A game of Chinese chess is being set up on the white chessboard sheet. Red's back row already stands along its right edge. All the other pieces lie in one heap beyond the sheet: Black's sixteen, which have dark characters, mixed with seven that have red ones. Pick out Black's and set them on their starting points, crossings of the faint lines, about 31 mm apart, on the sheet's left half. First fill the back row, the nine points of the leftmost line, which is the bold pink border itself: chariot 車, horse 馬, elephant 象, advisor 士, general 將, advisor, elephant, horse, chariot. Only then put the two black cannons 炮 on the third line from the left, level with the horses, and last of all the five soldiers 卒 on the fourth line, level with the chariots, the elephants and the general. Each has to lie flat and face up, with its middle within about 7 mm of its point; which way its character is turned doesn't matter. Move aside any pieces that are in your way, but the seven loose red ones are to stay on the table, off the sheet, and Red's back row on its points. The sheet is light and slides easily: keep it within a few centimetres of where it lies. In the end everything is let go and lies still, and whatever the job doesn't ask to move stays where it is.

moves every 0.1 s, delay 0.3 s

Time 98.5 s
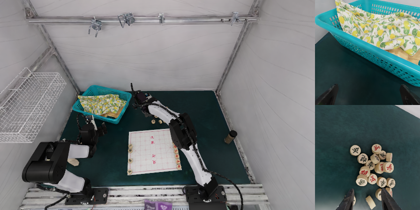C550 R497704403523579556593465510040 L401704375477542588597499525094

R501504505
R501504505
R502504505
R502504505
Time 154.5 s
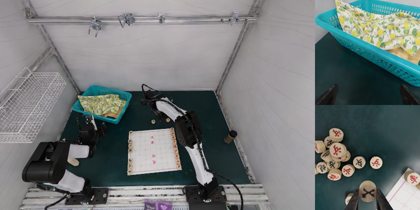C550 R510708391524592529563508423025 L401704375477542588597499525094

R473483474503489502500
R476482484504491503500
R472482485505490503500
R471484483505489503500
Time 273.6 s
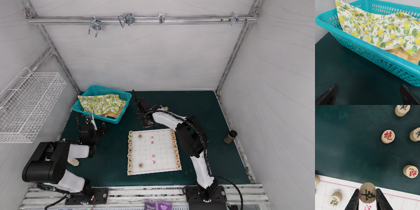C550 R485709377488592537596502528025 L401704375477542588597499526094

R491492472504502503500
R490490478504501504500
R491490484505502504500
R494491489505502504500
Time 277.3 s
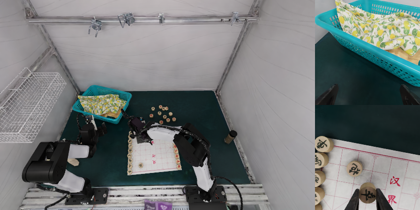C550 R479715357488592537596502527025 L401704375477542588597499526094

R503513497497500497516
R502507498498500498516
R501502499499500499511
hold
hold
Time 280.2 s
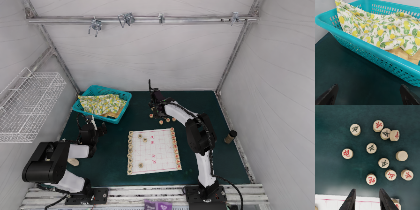C550 R505702393493590543599501514035 L401704375477542588597499526094

R506504517502498502500
R504504517502498503500
R504504516502498503500
R501500515503497503500
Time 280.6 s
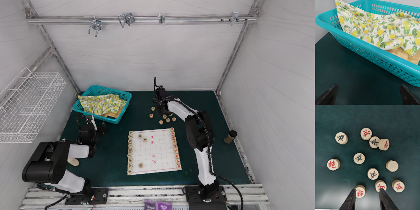C550 R511705400495590542599500512035 L401704375477542588597499526094

R498499512503497503500
R495500510503497503500
R495502509502497503500
R496504509502498503500
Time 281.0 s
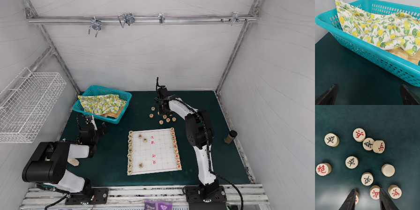C550 R514708402496591541599499512035 L401704375477542588597499526094

R497504509502498503500
R497501509502498503500
R496499508503498503500
R496497508503498503500
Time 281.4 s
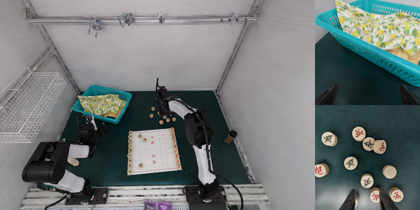C550 R514711402496592540599499512035 L401704375477542588597499526094

R496496508503498503500
R496496507503498503500
R496496507503498503500
R496496506502498503500
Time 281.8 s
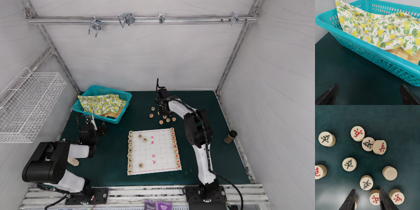C550 R514712402496592540599499512035 L401704375477542588597499526094

R497497504
R498498503
R499499502
hold
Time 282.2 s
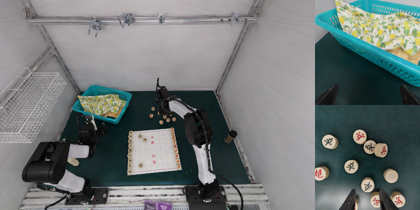C550 R514711404494591541599500514035 L401704375477542588597499526094

hold
hold
R501506499499500499500
R502512498498500499500
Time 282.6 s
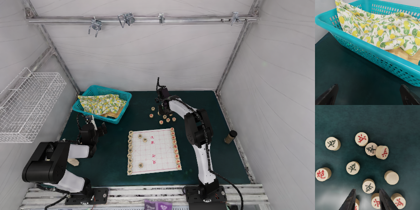C550 R513711404493591542599501514035 L401704375477542588597499526094

R502517497497500498500
R502520496496500498500
R503520495496500498500
R503518495496501498500
R502514495497500498500
R502512495497500498500
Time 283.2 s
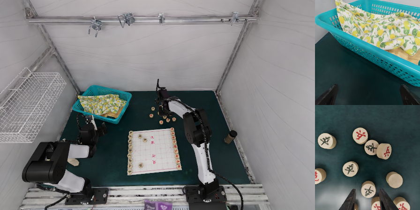C550 R513715404494592539599501514035 L401704375477542588597499526094

R502508496
R502505497
R502503497
R502502497
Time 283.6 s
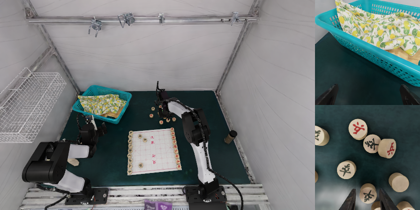C550 R514719404495593537599500514035 L401704375477542588597499526094

R501502497
R501502497
R502502497
R502502497
R502502497499501499485
R502502497499501499485
R502502497499501499492
R501502497499501499495
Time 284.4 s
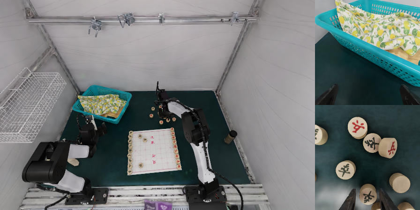C550 R514720403495593536599500515031 L401704375477542588597499526094

R501502497499500499495
R501502497499500500495
R500493499501500501506
R499484501503500501500
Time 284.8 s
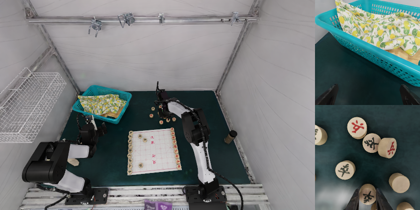C550 R514720403495593537599499514024 L401704375477542588597499526094

R498471503505500502500
R497458505508500503500
R492452501508501504500
R487449498508502504500
R478455489506504504500
R468463480504505503500
R470469481503505503500
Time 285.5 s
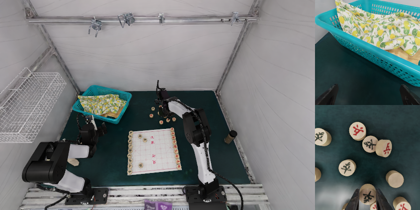C550 R514715403495592539599500514024 L401704375477542588597499526094

R470472479503506504500
R472473479503508504500
R471473478504509504500
R468476474504510504500
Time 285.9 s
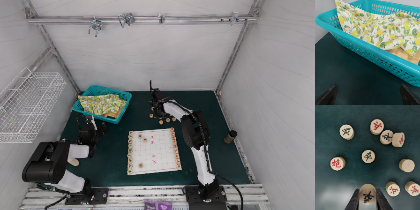C550 R503710396495592538599500512024 L401704375477542588597499526094

R466479472503510504500
R469481472503510504500
R471485474503511504500
R474487477503511504500
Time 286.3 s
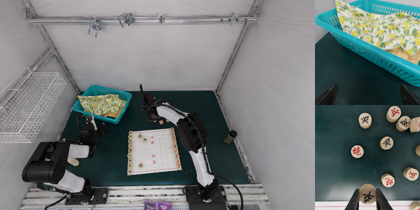C550 R495709389496592539600501507024 L401704375477542588597499526094

R477489479503510504500
R484490487503508503500
R489493491503507503500
R491497493503506502500
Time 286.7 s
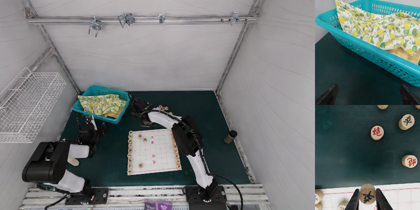C550 R483709378498592538600503500025 L401704375477542588597499526094

R491499493502505502500
R491500493502504502500
R493499497502503501500
R496502500
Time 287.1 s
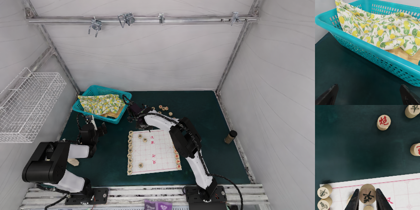C550 R481710375498592539600504495025 L401704375477542588597499526094

R498504502
R498507501501501500500
R498509501
R497509501501501499500
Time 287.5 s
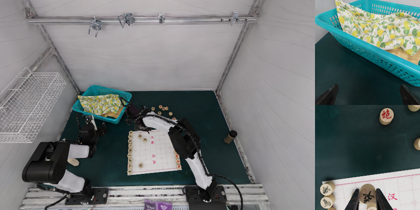C550 R479710373499592539600504493025 L401704375477542588597499526094

R496506501
R495502502
R495499503
R496497503
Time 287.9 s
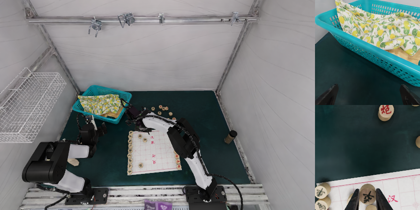C550 R480714372500593538600502493025 L401704375477542588597499526094

R496497504
R496497504
R496497503
R496497503
R497497502
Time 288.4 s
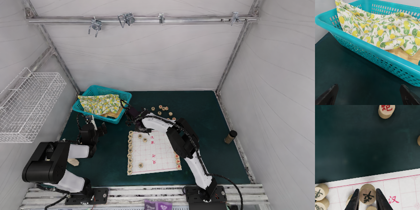C550 R480714372501593538600502493025 L401704375477542588597499526094

R498497502
R498498502
R499498501
hold
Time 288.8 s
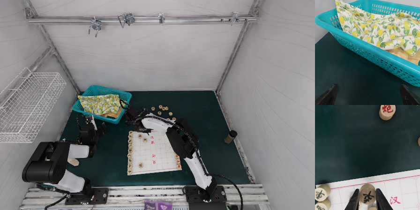C550 R479714373501592539600503492025 L401704375477542588597499526094

hold
hold
R502502501
R503504502498500499500
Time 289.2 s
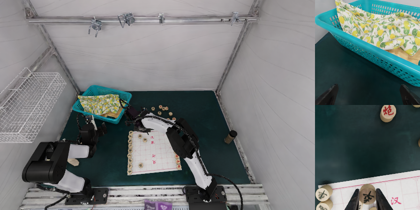C550 R478713373500592540600503492025 L401704375477542588597499526094

R503506503
R503508502498500498500
R505512499497500497500
R505514498496500497500
R505512498497500497500
R505510498497500497500
R505505499498500498500
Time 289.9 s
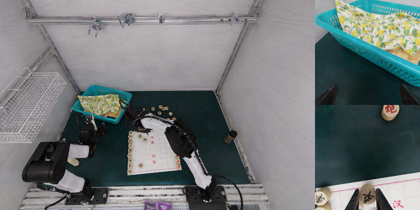C550 R478716373501592538600502492025 L401704375477542588597499526094

R505503499
R505502499
R504502499
R505502499
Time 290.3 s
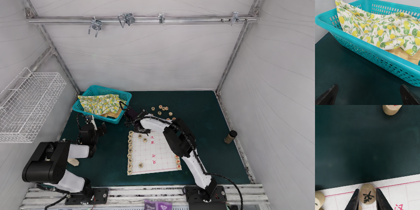C550 R478718373503593537600500492025 L401704375477542588597499526094

R505502499
R504502499498499499516
R504502499498499499516
R504502499498500499511
R502501498
R501501498
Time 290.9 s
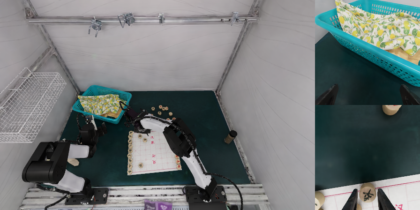C550 R479718373503593537600500492034 L401704375477542588597499526094

R499501498
R497490501501499502500
R495480502503499504500
R494466504505499506494
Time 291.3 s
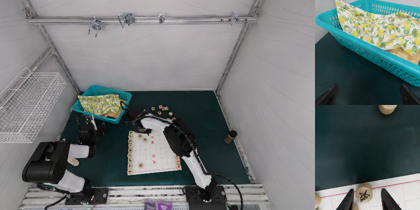C550 R480719373504593536600499492040 L401704375477542588597499526094

R493453506507500508494
R499446516507498508500
R504444525507497507500
R513454534505495505500
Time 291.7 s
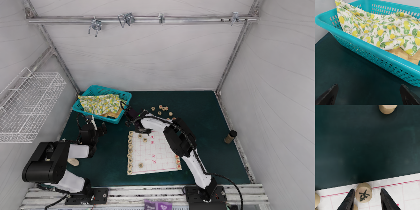C550 R480718373504593536600499492037 L401704375477542588597499526094

R520466536504494503500
R522474535503492501500
R513480523502492501500
R510484523502491501500
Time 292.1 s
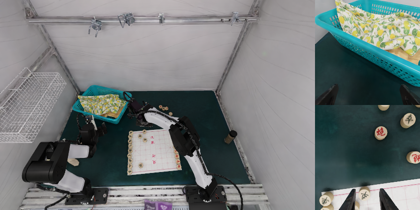C550 R483707381500591541600503494035 L401704375477542588597499526094

R512491526501491501500
R516495532501490500500
R514499528501493500500
R515502527501492500500
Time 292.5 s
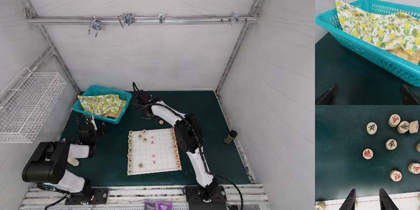C550 R490702391498591542600503499035 L401704375477542588597499526094

R513504527501491500500
R512503530502491501500
R509501526502492501500
R508503522502493501500
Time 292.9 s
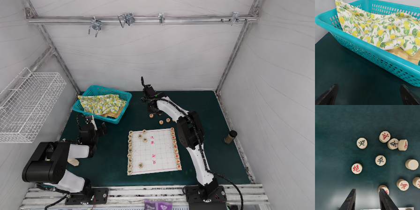C550 R497703401497591542600502504035 L401704375477542588597499526094

R504503518502494502500
R501504516502494502500
R501503515503496502500
R499500514503497503500
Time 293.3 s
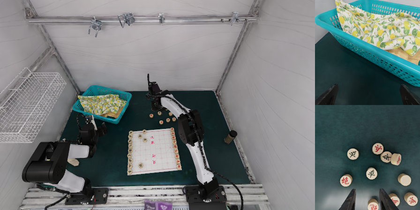C550 R503705408496591541600500509035 L401704375477542588597499526094

R496499511503497503500
R494500510503498503500
R494501508503498503500
R494503508503499503500
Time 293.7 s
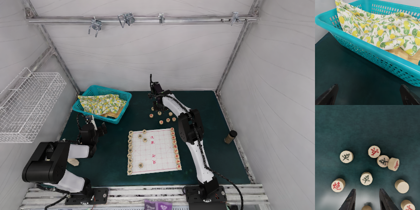C550 R505709410495592540599499513035 L401704375477542588597499526094

R495504508503499503500
R495504507502499503500
R496503506502499502500
R496501505502500502500
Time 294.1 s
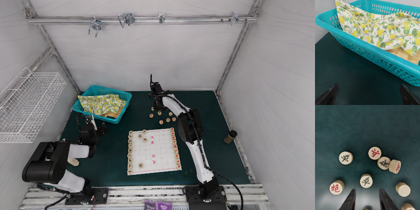C550 R505710411495592540599499514035 L401704375477542588597499526094

R496498505503500503500
R495497506503500503500
R495497505503500503500
R496497504502500502500
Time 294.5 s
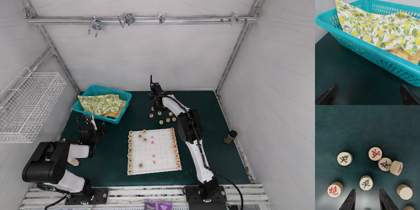C550 R505712411495592539599499514035 L401704375477542588597499526094

R498498503
R498499501
hold
hold
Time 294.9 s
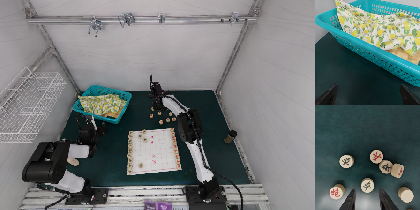C550 R504711412494591541599500514035 L401704375477542588597499526094

hold
hold
R501506499499500500500
R501511498498500499500
